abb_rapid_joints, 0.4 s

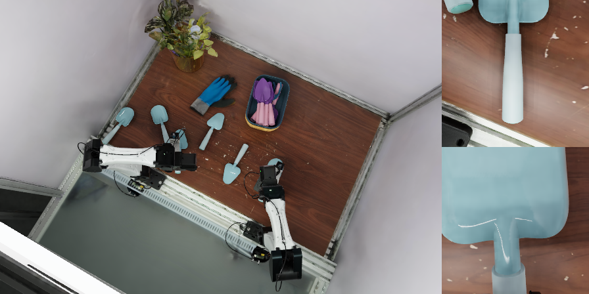R joints 32 67 40 -50 8 32, 196 -208 77, 25 -1 -97, -2 -100 0, 21. L joints -61 64 51 -77 -11 -87, 102 179 128, 16 8 -98, 42 -91 0, 52. Camera -36 -100 1482, 20 10 -97, 46 -89 0
T_ROB_R: MoveAbsJ [32.3,66.9,40.4,-49.7,7.9,32.2], vmax, fine, tool0;
T_ROB_R: g_MoveTo 20.7;
T_ROB_L: MoveAbsJ [-61.3,63.7,51.3,-76.8,-11.1,-87.3], vmax, fine, tool0;
T_ROB_L: g_MoveTo 52.2;

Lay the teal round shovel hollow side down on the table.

T_ROB_R: MoveAbsJ [32.4,67.7,38.8,-47.3,7.9,32.3], vmax, fine, tool0;
T_ROB_R: g_MoveTo 14.4;
T_ROB_L: MoveAbsJ [-61.3,63.8,49.2,-74.8,-11.0,-87.2], vmax, fine, tool0;
T_ROB_L: g_MoveTo 52.3;
